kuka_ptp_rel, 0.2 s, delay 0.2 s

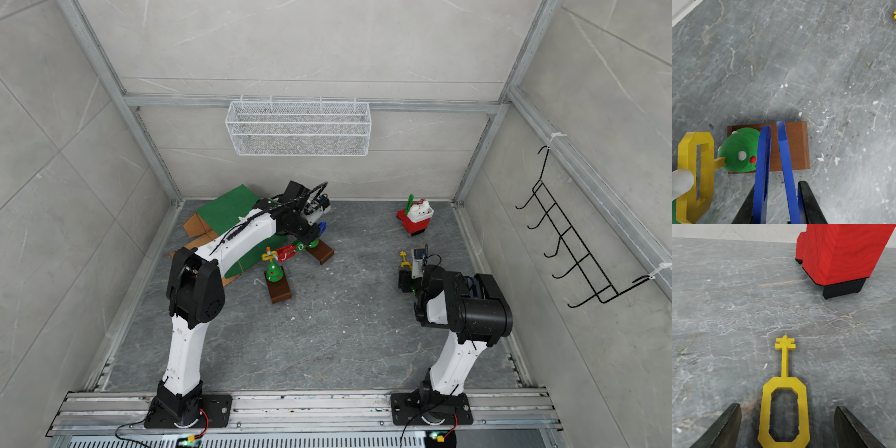R joints -6 105 25 54 -9 -5, 403 -317 26, 89 7 -45, 7 -100 0, 62. L joints -30 124 113 -46 9 14, 460 3 140, 37 -41 -83, -73 -68 1, 25. Camera -124 -42 876, 65 -2 -76, -1 -100 2

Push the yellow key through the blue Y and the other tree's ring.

R: PTP_REL {A1 0.08, A2 1.93, A3 -0.02, A4 2.09, A5 0.11, A6 0.05}
R: GRIP(62.4)
L: GRIP(12.0)
